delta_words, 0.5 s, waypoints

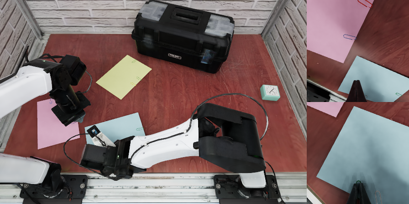R -148 686 219, -36 84 41, 75 -1 67, 7. L -251 624 322, 1 100 -1, 72 0 69, 0. Camera 707, 0 85 53, 100 0 0

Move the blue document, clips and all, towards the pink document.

R down 4 away 2 tipaway 1 cw 1 tipleft 1 open 13 L tipaway 0
